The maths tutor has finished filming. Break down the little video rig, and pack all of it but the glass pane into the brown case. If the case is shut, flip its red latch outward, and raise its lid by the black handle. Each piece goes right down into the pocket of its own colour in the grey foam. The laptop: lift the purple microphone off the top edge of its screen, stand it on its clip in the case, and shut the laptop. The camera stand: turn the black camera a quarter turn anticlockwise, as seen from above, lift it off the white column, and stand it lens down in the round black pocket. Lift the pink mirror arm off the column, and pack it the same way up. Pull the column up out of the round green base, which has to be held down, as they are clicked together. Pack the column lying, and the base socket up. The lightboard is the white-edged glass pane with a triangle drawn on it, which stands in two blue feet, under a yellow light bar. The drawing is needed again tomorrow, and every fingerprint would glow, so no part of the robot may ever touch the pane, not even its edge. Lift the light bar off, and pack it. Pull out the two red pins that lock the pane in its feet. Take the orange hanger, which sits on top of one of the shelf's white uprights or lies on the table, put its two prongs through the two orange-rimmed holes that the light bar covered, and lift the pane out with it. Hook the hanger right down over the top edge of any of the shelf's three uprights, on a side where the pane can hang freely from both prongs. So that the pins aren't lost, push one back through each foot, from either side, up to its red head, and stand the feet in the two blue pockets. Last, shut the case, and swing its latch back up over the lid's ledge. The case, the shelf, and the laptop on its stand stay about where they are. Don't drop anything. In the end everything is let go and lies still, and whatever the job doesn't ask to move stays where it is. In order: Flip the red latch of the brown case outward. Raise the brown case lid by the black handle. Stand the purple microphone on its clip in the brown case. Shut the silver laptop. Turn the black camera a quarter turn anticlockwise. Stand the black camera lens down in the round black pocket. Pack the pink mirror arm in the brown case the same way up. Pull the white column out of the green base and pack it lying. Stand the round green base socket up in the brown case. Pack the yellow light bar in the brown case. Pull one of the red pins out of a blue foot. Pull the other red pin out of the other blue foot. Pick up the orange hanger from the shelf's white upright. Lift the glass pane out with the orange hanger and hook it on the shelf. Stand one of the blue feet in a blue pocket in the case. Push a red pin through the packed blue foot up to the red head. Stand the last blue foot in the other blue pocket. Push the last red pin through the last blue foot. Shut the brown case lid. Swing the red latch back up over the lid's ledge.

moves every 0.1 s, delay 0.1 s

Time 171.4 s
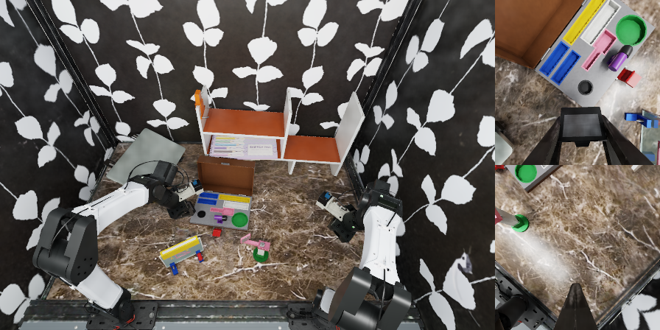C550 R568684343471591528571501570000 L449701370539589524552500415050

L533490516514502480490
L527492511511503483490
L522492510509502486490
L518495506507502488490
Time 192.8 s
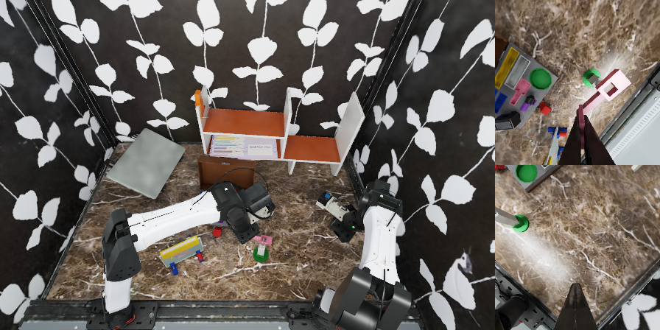C550 R568684343471591528571501570000 L502686338521597512553499415006

L498503499
L499503500
L500502500
L500502500
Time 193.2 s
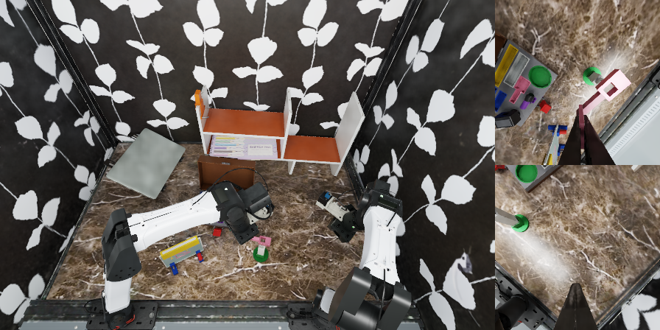C550 R568684343471591528571501570000 L501686338520597511553499415006

L500502500
L500502500
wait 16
L496494507500503501496
L491487513501506501496
L483487525503504501496
L478490533504502500496
L475494536505501501496
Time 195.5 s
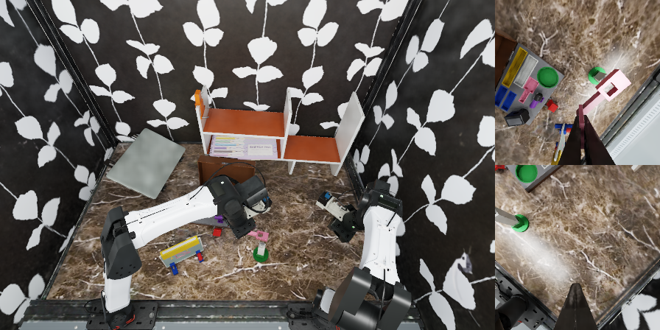C550 R568684343471591528571501570000 L498684343520597513551501414006

L481494526504501500496
L482493526507501500496
L480493529510501500496
L478491535512500500496
